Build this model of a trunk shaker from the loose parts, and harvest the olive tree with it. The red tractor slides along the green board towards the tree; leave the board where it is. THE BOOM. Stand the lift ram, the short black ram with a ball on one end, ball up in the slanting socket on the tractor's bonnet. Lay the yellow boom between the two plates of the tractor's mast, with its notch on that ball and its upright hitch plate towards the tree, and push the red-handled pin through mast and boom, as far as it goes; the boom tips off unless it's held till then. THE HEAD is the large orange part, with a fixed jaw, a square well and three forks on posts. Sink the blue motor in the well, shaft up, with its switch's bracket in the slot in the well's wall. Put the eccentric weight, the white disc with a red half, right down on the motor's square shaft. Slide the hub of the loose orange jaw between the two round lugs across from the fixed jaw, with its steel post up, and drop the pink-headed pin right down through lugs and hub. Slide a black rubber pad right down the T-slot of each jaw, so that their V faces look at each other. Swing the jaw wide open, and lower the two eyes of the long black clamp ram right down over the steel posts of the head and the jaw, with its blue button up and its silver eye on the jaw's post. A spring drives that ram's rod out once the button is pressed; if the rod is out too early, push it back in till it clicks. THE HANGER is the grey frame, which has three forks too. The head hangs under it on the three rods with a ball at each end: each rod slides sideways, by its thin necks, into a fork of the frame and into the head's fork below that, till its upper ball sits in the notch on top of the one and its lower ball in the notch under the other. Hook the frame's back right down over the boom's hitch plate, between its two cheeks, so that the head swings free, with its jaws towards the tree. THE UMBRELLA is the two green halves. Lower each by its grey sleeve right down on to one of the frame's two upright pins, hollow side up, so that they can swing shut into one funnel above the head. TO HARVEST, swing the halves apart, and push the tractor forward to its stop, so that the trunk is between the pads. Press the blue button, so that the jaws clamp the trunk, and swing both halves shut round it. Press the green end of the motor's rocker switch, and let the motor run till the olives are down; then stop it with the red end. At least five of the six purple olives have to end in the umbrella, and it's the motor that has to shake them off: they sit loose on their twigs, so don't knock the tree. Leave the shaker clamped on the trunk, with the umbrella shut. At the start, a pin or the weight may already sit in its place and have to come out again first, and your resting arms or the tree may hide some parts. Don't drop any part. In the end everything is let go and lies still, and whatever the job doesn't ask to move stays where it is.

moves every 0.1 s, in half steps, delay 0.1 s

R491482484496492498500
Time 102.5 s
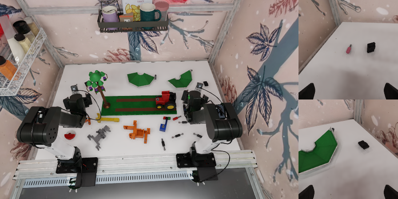C557 R572702397532538587594500465096 L392701387456535583590514542096

R482464465492484496500
R457432432486466489495
R438420407477452483495
R413442388461434474494
R397476379447424468500
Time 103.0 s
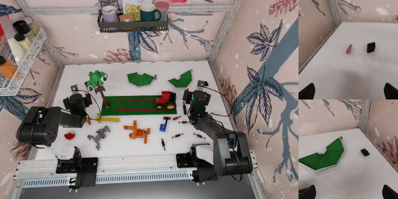C557 R565682386518534592598495482090 L392701387456535583590514542096

R389504381438416463495
R387520379436414463500
R387530379438412461495
R387530381442412463500
R387532383448414464500
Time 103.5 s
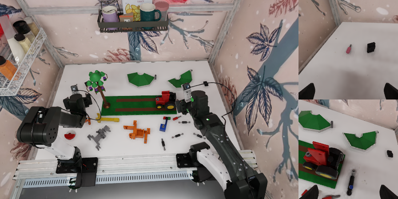C557 R542678367481560578590478539083 L392701387456535583590514542096

R389532391451416466500
R387540397455416466494
R388544403457420468494
R382552413461422472493
R377558420465426476500
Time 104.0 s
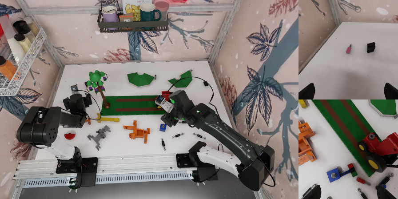C557 R519685350464582543553480582076 L392701387456535583590514542096

R377570436471436481495
R374576448477442487500
R387568473486458497500
R396560487494470506500
R418540498498482510500
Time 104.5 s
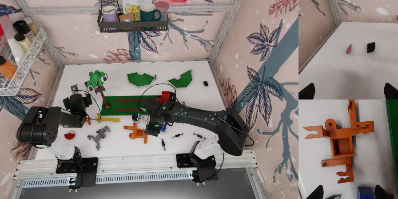C557 R498705339470595510516494599071 L392701387456535583590514542096

R430526501499486512500
R450506502501492512500
R464494500502494510500
R474486499502494508500
R482488497500496506500
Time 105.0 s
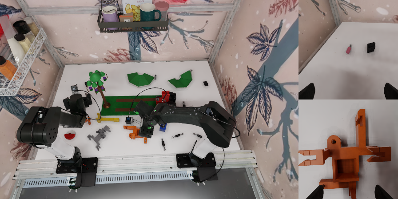C557 R489711339467594509511495599071 L392701387456535583590514542096

R484490495500496506500
R486492495500496504500
R488492495
R492494498
hold
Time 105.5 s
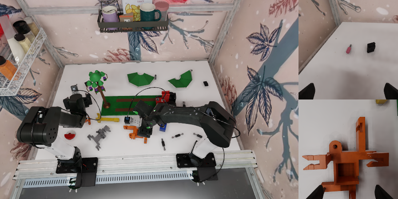C557 R487710339465593509510495599071 L392701387456535583590514542096

hold
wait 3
R500514498496498496500
R498526498494498494500
R496534498492498492500
R496534500492500492500
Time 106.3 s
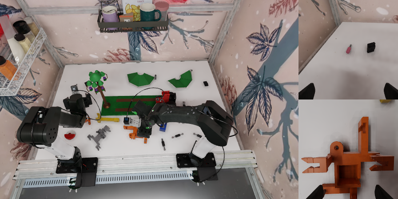C557 R487714338468595505509497600071 L392701387456535583590514542096

R494518502
R494516504498500498500
R494514502498500498500
R496518502
R496512502
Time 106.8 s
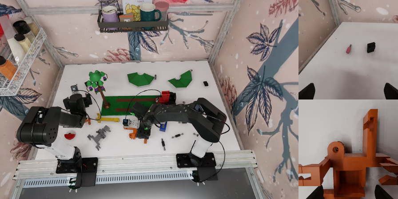C557 R487718338472596503508500600071 L392701387456535583590514542096

R496512502498500498500
R498514500
R498518500498500496500
R498518500498500496500
R498512500
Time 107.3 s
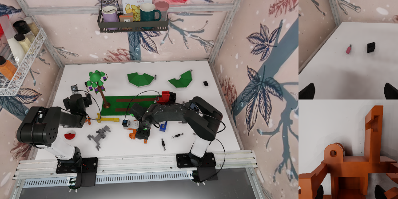C557 R486721338474596501508501600071 L392701387456535583590514542096

R498506502
hold
hold
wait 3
R502500500500500498464
R502500500500500498464
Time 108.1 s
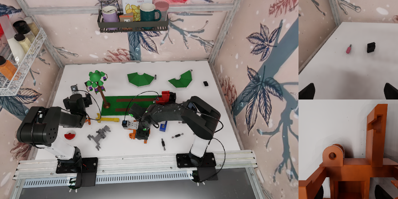C557 R486722338474597501508501600054 L392701387456535583590514542096

R502500500500500498481
R502500500500500498490
R502500500500500498490
R504500500500500498490
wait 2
R504500498
R504500498
R504476498500502500490
R504454498500504500490
R498452498498532502490
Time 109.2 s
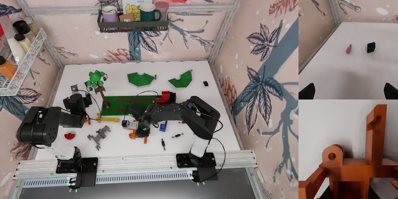C557 R486721338476597500508502600046 L392701387456535583590514542096

R488454501500560508490
R480464503501584512490
R476470507501596514490
R475474511501604516490
R473474515503608518490
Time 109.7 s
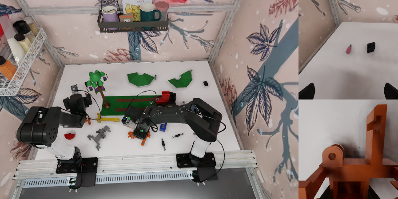C557 R486718335480598507545503589046 L392701387456535583590514542096

R471472517505610518490
R469472519505612520490
R467472521505612518490
R471480519503612516490
R481494517504592510490
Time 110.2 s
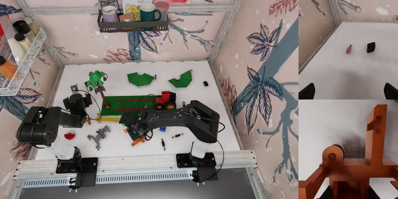C557 R482715335482597519585506553046 L392701387456535583590514542096

R489502516504572506490
R497506516504548502490
R497506516506532500490
R497504516506520500490
R495504516506512500490
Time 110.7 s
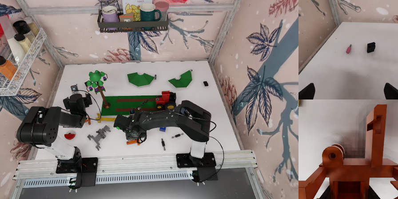C557 R481718335490597522598505521046 L392701387456535583590514542096

R493506516506508500490
R493508516506508500490
R493510516506506498490
R491510516506506498490
R491508516506506498490
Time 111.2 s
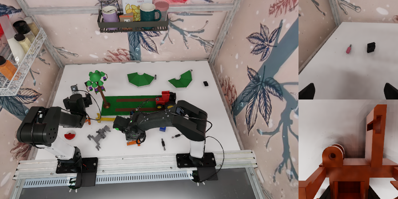C557 R481721335494597521598502520046 L392701387456535583590514542096

R493508516506506498490
R495508512506506500490
R500506510504506500490
R500506508504506500490
R500506508504506500490
